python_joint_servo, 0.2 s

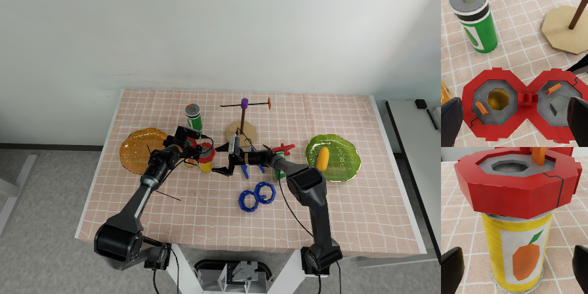R joints 28 130 -76 -77 -55 42, 376 87 84, 10 94 -34, 99 -11 0, 92. L joints -13 79 -59 -7 29 11, 377 191 210, 65 -19 -74, -33 -94 -4, 88. Camera -91 41 1034, 49 3 -87, 3 -100 -1
right.servo_j([0.487, 2.265, -1.335, -1.351, -0.963, 0.733])
right.gripper.move(0.092)
left.servo_j([-0.219, 1.387, -1.035, -0.128, 0.513, 0.184])
left.gripper.move(0.088)

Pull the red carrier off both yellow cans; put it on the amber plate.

left.servo_j([-0.219, 1.372, -1.010, -0.200, 0.555, 0.245])
